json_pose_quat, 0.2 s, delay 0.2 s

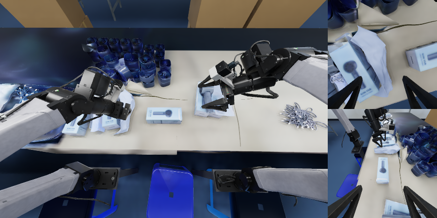R 287 -135 220, 0 86 -50, 100 0 0, 91. L 282 213 111, 40 -13 -91, -29 -96 1, 90. Camera 51 7 555, 46 1 -89, 1 -100 -1
{"right": {"position": [0.287, -0.135, 0.220], "rotation": [0.353, -0.615, -0.611, -0.353], "gripper": 0.091}, "left": {"position": [0.282, 0.213, 0.111], "rotation": [0.037, 0.966, -0.139, 0.214], "gripper": 0.090}}

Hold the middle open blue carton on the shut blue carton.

{"right": {"rotation": [0.352, -0.615, -0.612, -0.352], "gripper": 0.092}, "left": {"position": [0.291, 0.257, 0.114], "rotation": [-0.005, 0.968, 0.012, 0.251]}}
